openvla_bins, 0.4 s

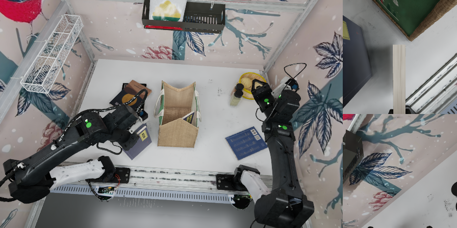R 361 -123 750, -7 -76 65, 62 48 62, 44. L -151 97 723, 26 25 93, 70 62 -36, 8. Camera 889, 3 -49 -87

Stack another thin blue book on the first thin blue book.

128 128 128 128 128 128 120 124 140 119 95 116 90 0
